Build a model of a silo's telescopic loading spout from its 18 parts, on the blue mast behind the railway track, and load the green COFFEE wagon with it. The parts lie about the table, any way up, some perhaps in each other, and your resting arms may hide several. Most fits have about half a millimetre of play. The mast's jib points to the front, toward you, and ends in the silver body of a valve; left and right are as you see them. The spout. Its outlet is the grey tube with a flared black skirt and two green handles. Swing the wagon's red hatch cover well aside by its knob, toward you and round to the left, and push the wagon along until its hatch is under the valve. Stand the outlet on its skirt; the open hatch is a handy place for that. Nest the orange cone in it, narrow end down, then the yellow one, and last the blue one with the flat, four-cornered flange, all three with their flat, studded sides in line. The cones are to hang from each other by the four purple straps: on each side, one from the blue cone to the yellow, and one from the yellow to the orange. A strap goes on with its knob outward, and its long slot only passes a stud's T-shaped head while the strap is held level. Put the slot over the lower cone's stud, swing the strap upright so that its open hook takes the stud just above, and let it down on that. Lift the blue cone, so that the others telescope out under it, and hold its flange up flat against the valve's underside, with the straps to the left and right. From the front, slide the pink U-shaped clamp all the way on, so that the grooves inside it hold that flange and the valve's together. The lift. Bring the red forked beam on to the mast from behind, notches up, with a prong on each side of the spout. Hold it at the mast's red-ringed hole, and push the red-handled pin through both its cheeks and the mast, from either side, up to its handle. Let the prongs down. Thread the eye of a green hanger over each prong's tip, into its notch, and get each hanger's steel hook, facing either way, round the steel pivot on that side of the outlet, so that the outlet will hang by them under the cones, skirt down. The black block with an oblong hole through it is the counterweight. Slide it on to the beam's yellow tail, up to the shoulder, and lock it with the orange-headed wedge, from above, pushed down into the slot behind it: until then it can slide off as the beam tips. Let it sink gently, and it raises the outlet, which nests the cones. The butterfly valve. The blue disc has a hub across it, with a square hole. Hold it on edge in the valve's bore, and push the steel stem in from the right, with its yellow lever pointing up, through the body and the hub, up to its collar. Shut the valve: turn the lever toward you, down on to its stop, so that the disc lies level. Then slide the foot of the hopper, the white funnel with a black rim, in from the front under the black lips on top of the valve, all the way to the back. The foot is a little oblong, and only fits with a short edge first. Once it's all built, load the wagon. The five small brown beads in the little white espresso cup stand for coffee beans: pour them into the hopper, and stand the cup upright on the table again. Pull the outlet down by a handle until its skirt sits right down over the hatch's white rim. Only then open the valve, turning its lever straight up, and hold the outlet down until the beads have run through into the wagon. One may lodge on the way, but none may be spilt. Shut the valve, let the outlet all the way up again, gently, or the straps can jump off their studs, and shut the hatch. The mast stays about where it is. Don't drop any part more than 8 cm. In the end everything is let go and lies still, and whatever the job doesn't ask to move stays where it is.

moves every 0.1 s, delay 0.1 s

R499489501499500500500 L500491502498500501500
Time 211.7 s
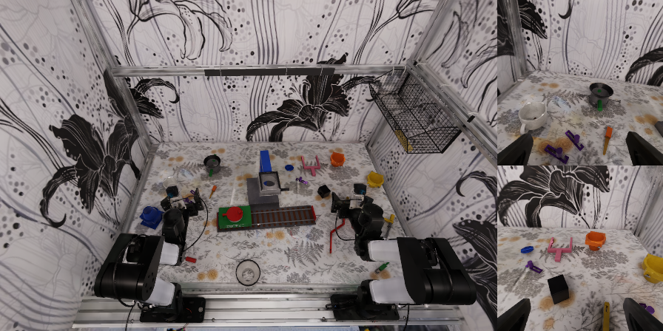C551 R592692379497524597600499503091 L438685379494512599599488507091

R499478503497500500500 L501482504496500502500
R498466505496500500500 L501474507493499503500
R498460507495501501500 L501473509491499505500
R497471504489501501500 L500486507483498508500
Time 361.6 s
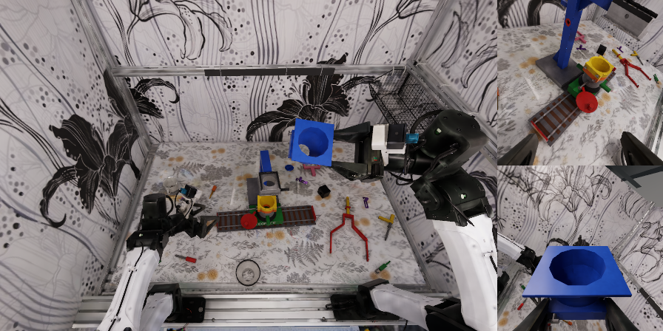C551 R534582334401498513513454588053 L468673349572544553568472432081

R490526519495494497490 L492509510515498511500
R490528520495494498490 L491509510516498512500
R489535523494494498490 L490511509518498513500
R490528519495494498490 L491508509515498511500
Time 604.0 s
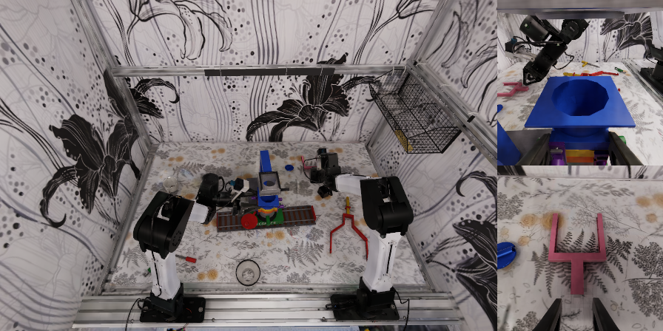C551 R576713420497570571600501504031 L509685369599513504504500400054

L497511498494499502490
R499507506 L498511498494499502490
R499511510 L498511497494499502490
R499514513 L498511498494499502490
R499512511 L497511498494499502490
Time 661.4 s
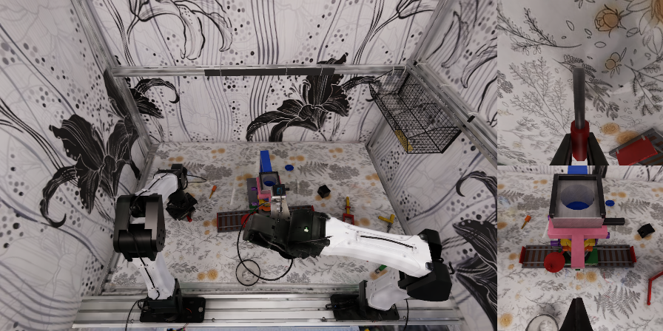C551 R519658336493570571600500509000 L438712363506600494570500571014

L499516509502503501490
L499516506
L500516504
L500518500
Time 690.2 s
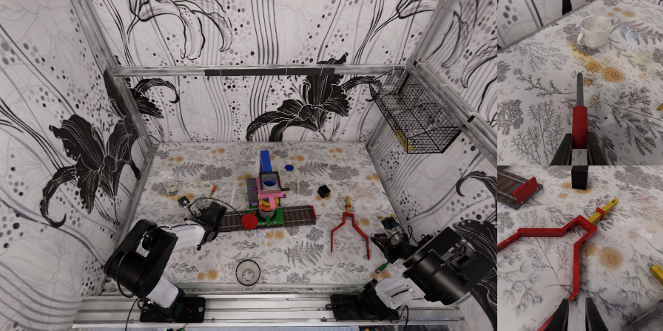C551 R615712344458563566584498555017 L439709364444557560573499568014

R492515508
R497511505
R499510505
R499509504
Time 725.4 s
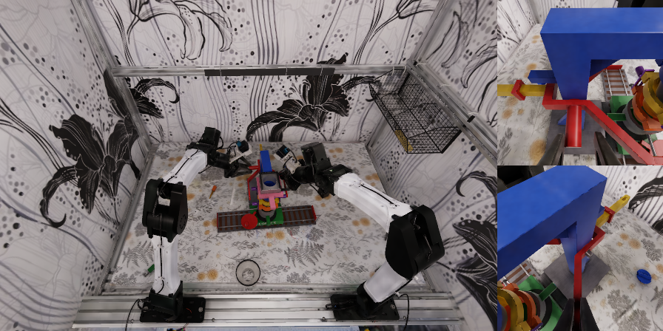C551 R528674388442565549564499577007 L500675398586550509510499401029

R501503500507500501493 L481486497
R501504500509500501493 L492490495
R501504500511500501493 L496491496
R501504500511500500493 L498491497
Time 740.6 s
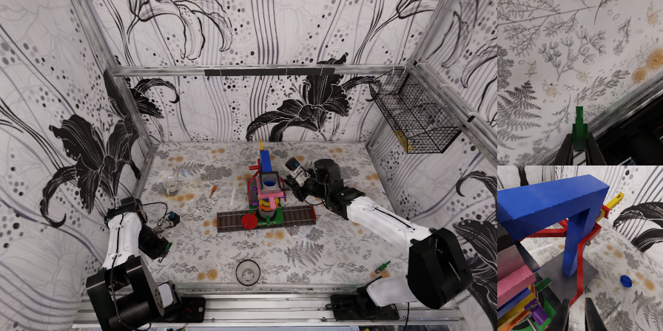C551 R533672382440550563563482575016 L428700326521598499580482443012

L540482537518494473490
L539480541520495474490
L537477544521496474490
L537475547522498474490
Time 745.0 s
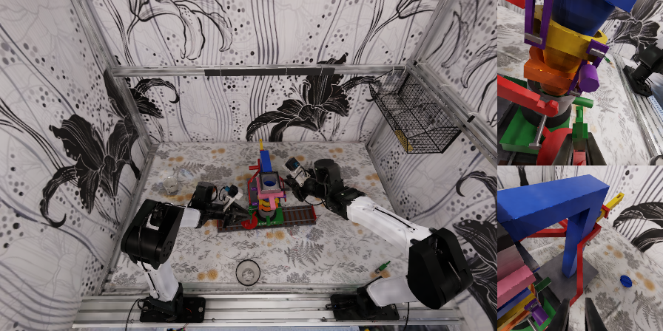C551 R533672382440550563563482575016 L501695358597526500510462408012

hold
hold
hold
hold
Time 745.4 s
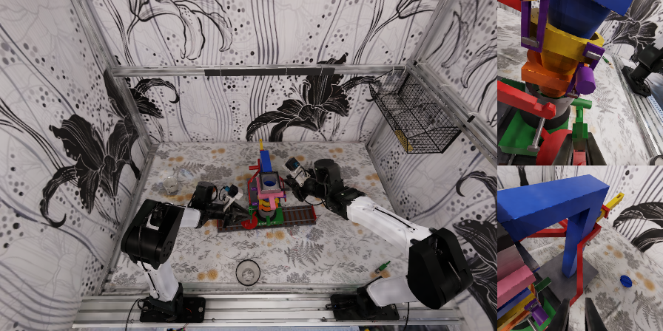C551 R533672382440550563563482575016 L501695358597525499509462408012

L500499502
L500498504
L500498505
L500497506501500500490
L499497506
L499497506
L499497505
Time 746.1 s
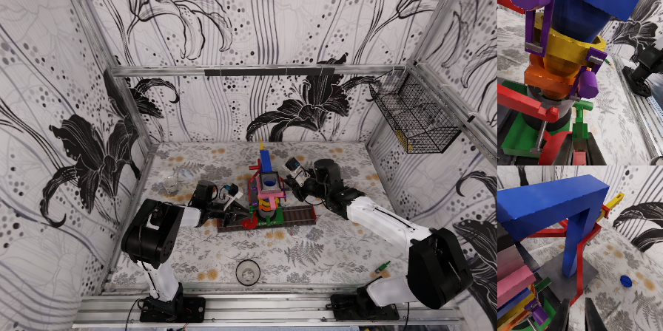C551 R533672382440550563563482575016 L501694359597525499509463408012

L500497505
L500498504
L499498504
L499498504
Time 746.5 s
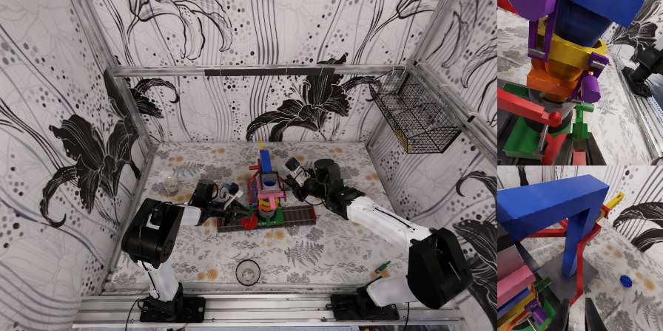C551 R533672382440550563563482575016 L501694359597525499509463408012

L499498504
L499498504
L499499503
L499499503
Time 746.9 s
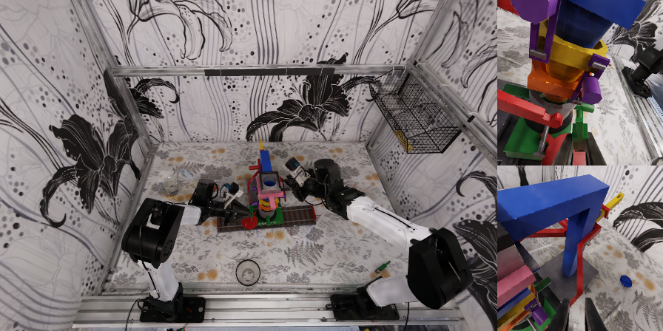C551 R533672382440550563563482575016 L501694360597525499508463408012

L499499503
L499499503
L499499502
L498499502
L499500501
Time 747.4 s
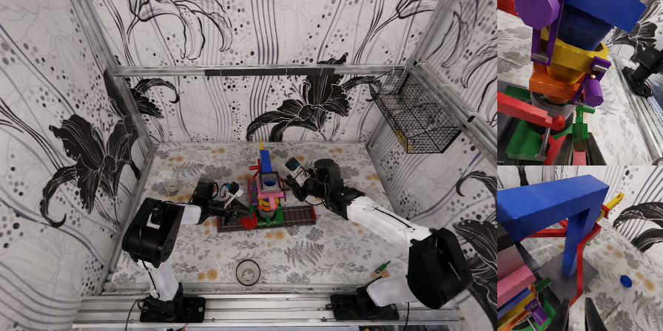C551 R533672382440550563563482575016 L501693360597525499508463407012

hold
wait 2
L500500500500500499490
L499499501
hold
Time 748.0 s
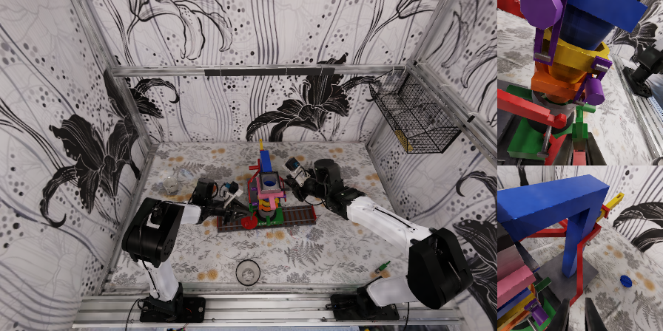C551 R533672382440550563563482575016 L501693360597525499508463407012

hold
L499499501
L499499501
L499499502
L499499502500499499490
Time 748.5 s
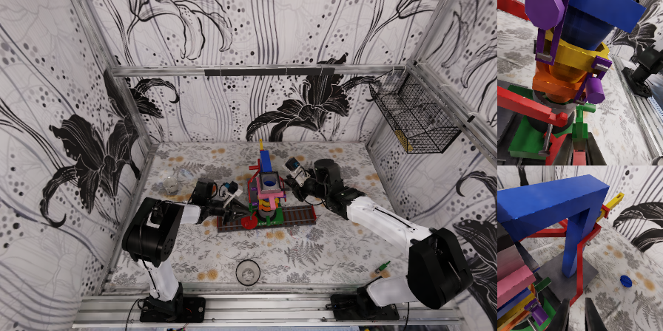C551 R533672382440550563563482575016 L501693361597524499508463407012

hold
hold
hold
L499502498
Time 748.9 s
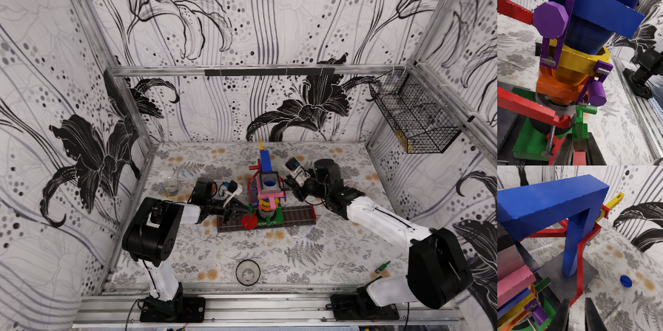C551 R533672382440550563563482575016 L501693361597523499508464407012

L499502498
L499502498
L499502498
L499502498
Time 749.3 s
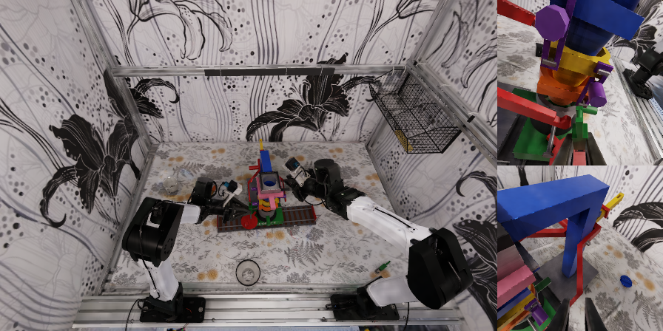C551 R533672382440550563563482575016 L501692362597523500508464407012

L499502498
hold
hold
hold
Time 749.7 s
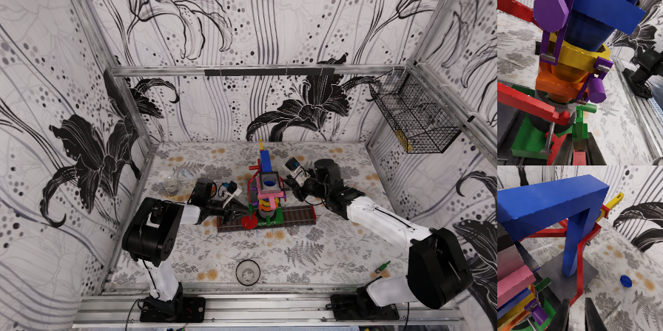C551 R533672382440550563563482575016 L500693361597523500508463407012

hold
L500499502
L500498503
L500498504
L501498505
L501497507
L501496508
L501495509
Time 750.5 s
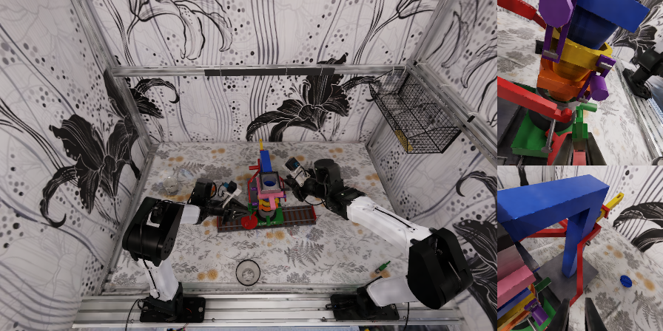C551 R533672382440550563563482575016 L500693361597524499509462408012

L501495508
L502495507
L501496507
L501496507
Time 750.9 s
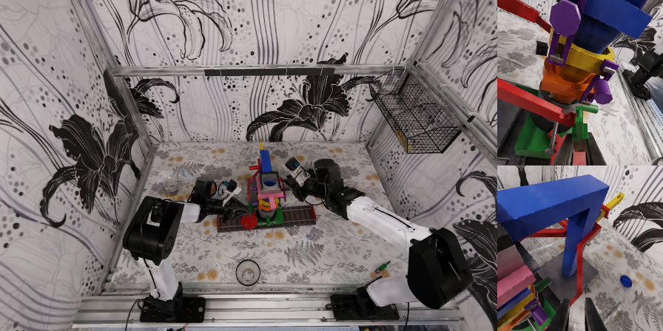C551 R533672382440550563563482575016 L500693362597523499508461408012

L501496507
L501496506
L501496506
L501497506
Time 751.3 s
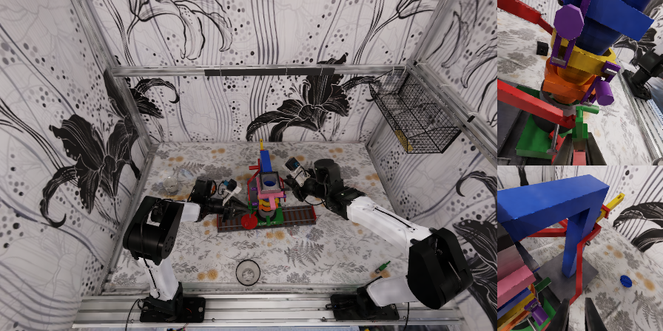C551 R533672382440550563563482575016 L500693363597523499509461408012

L501497505
L501499502
hold
hold
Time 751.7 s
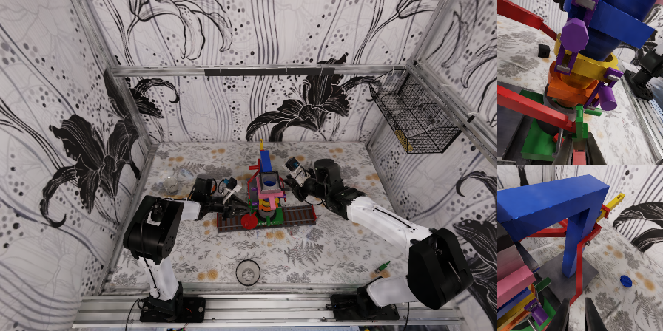C551 R533672382440550563563482575016 L500692364597523499508463408012

hold
L501501501
L501503502
L501504502501500500490
L501504502502500499490
L501503503503500499490
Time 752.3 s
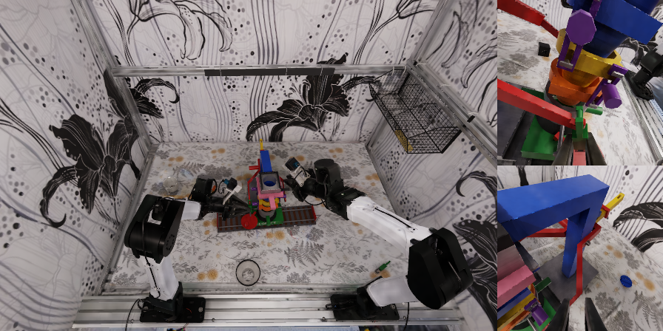C551 R533672382440550563563482575016 L500693364597524499508462408012

L501503503504499499490
L501503502
L501503501502499499490
L500505500
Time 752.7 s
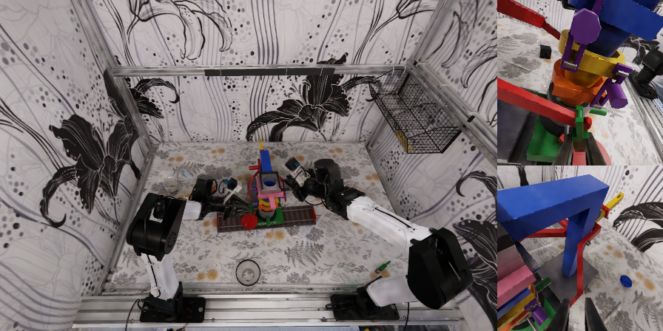C551 R533672382440550563563482575016 L501693365597522500508466406012

L500506499499499499490
L500506499499499499490
L499507498500499499490
L499507498
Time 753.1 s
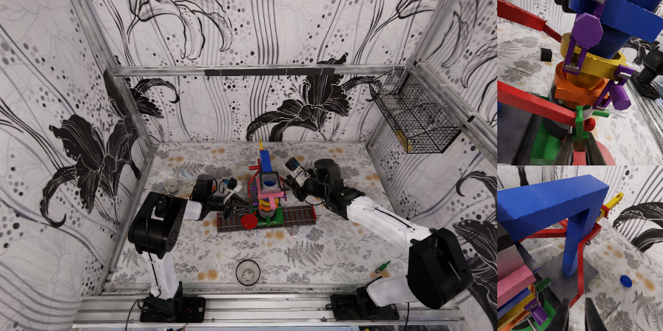C551 R533672382440550563563482575016 L501693366598521500507468405012

L499507499501498501490
L499507499501498501490
L498507499503498501490
L498508499504498501490
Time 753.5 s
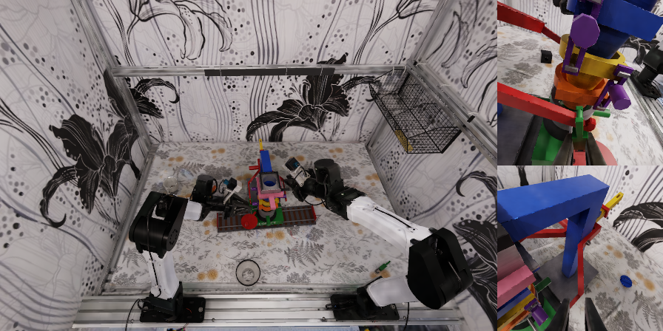C551 R533672382440550563563482575016 L501693366598520500506470405012

L498508500505498502490
L498507500505498502490
L498507501505497502490
L498507501505497502490
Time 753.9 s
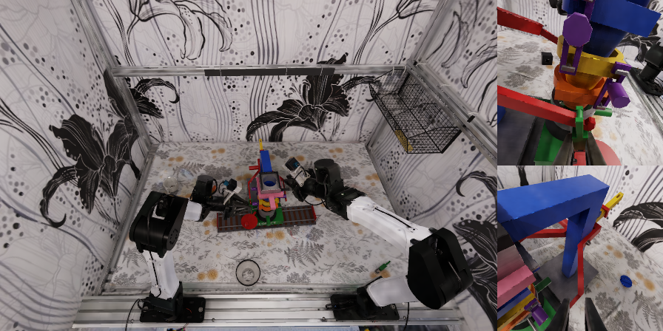C551 R533672382440550563563482575016 L501693367598520501506475403012

L498507501506497502490
L498507501506497502490
L498507501506497502490
L498507501506497502490
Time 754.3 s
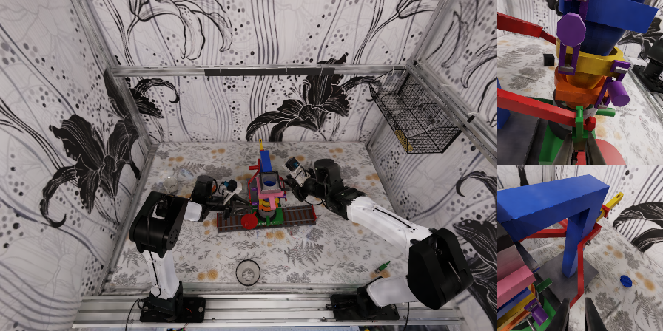C551 R533672382440550563563482575016 L501694367598520502506480402012

L498507501506497502490
L498507501506497502490
L498507501506497502490
L498507501505497502490
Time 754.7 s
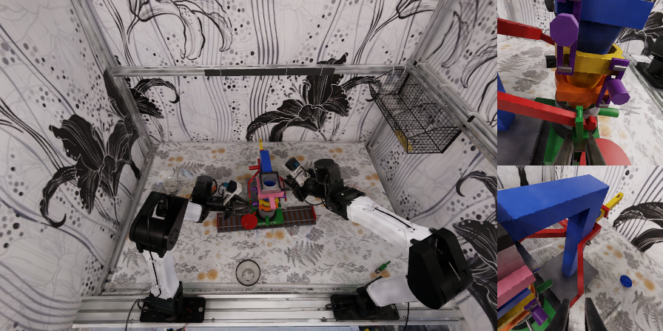C551 R533672382440550563563482575016 L501694368598520504507485401012

L498507500504497502490
L498507500503497502490
L499507500503497502490
L499507500502497502490
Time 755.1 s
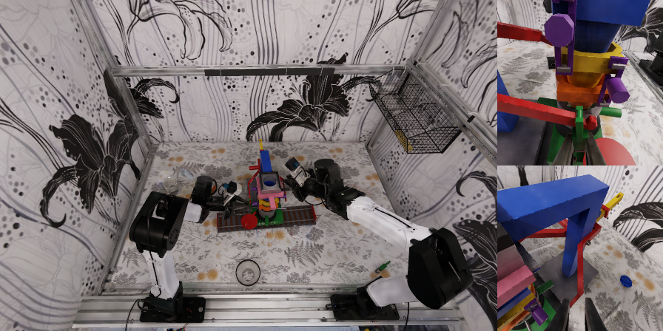C551 R533672382440550563563482575016 L501694368598520505507490401012

L499506500501497502490
L499506499
L499506499
L499506499
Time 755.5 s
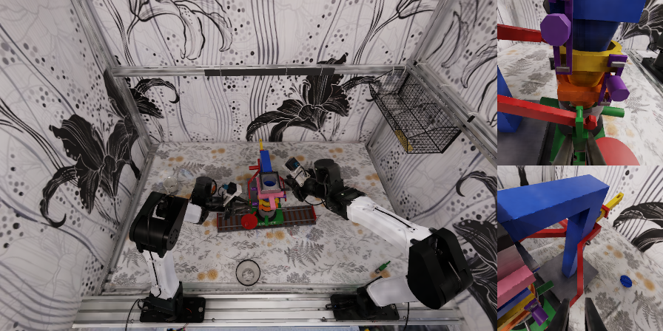C551 R533672382440550563563482575016 L501694368598520507508493401012

L499505498
L499505498497499501490
L499505498497500501490
L499505498497500501490
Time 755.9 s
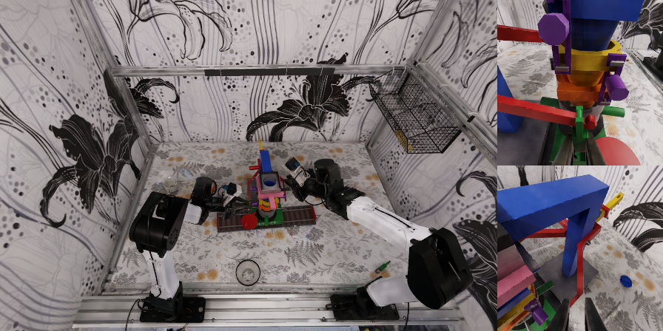C551 R533672382440550563563482575016 L501694368598520507508494401012

L499504498497500501490
L500504499497499501490
L499504499497499501490
L499503499
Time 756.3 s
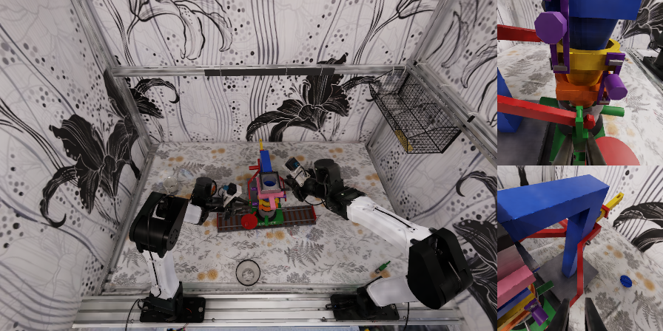C551 R533672382440550563563482575016 L501695368598521507508493401012

L500499502
L500498502
L500498502
L500499502
L500499502
L500499502
L500499502
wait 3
L500499501
L500498501499500499490
L500498500
L501497500499499498490
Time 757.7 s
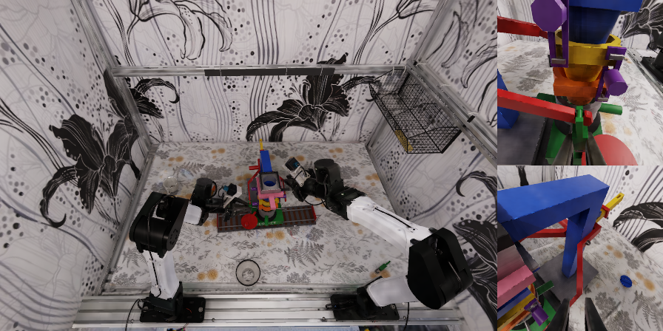C551 R533672382440550563563482575016 L501695367598521506509491401012

L501497500
L501496500500499498490
L501496500
L501496500
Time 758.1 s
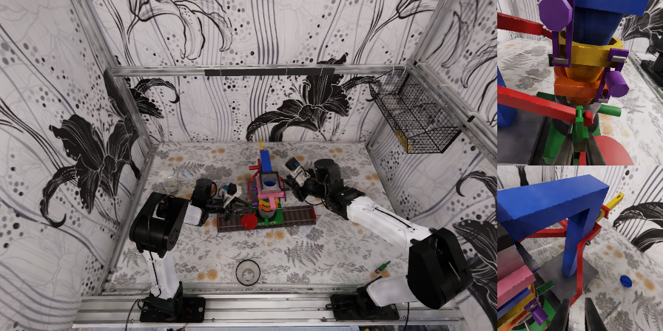C551 R533672382440550563563482575016 L501695367598521507510487401012

L500497501503500499490
L500497501503501499490
L501497500503501499490
L501497500503501499490
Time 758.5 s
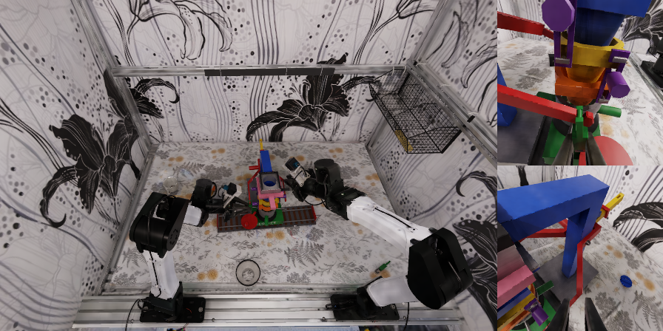C551 R533672382440550563563482575016 L501695367598521507510486402012

L500497500503501499490
L501497500
L501497499
L501497499
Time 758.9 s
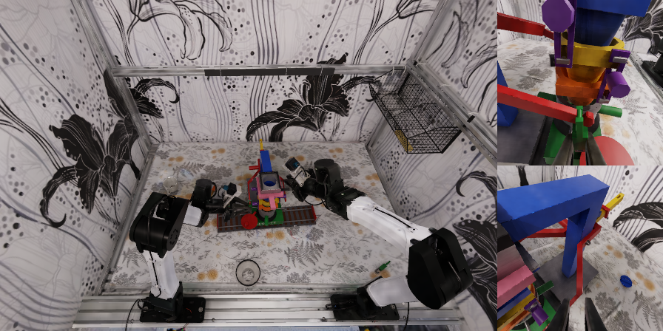C551 R533672382440550563563482575016 L501695367598521508511487401012

L501497499
L501497499
L501498500
L500498500
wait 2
L500498500
L500497500
L500496500
L500496500
L500496500
L500496500
L500496500
L500496500
L500496500
L500496500
L500496500
L500496500
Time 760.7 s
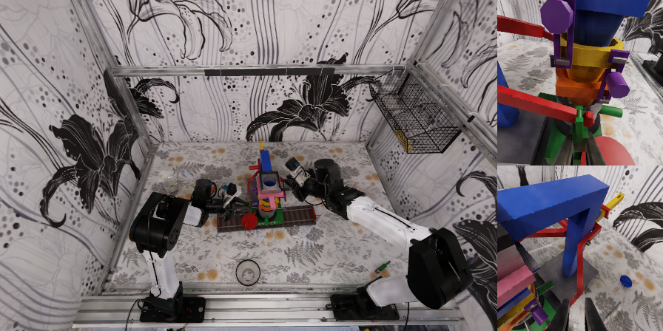C551 R533672382440550563563482575016 L501695367598520508511488401012

L500496500
L500496500
L500497500
L500498500
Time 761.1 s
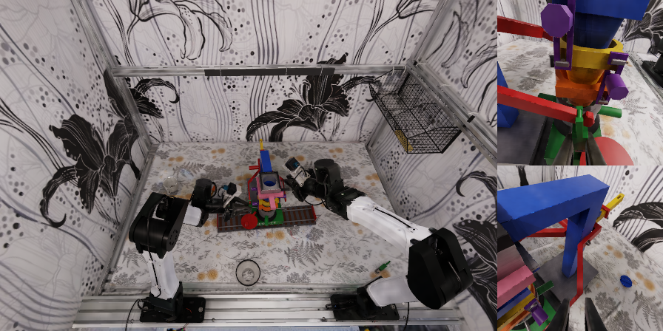C551 R533672382440550563563482575016 L501694367598520508511488401012

L500499501
L500499501
hold
hold
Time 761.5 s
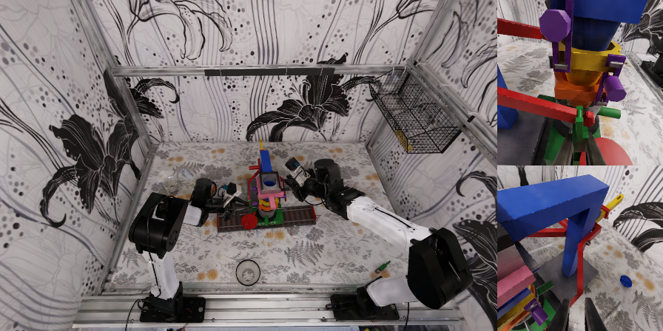C551 R533672382440550563563482575016 L501694367598520507510488401012

hold
L500500501502500500490
L500500502503500500490
L500500502505500500490
L500501503506499500490
L500501503507499500490
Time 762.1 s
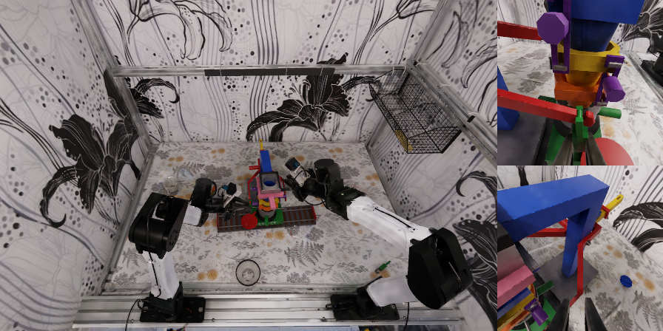C551 R533672382440550563563482575016 L501694367598520508510491401012

L500502503507499501490
L499503503506499501490
L499504504506498501490
L499504504505498501490
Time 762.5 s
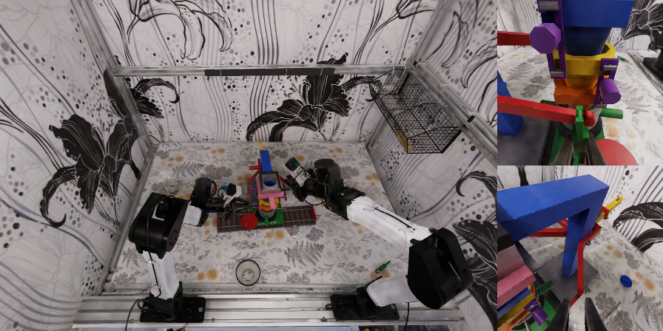C551 R533672382440550563563482575016 L501693368598519508509497400012

L499505503505498502490
L499506504505498502490
L499506504505498502490
L499506504505498501490
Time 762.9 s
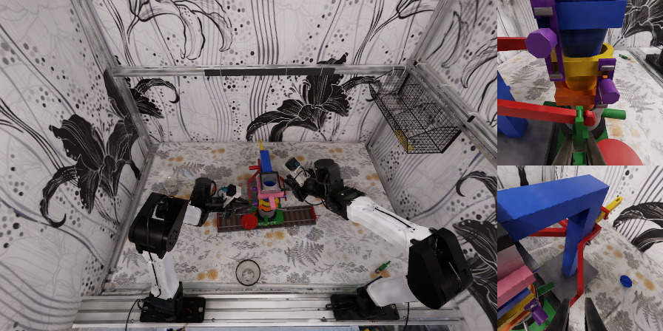C551 R533672382440550563563482575016 L501692368598519509508502400012

L499506503504498501490
L499506503504498501490
L499507503504497502490
L499508503504497502490
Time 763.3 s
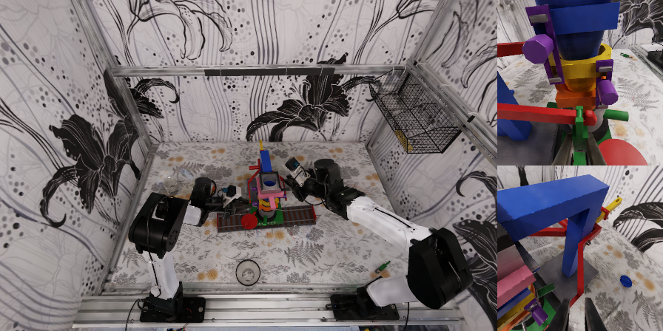C551 R533672382440550563563482575016 L501692368598518509508508401012

L499508504504497502490
L499508503502497502490
L499509502501497502490
L499509502500497502490
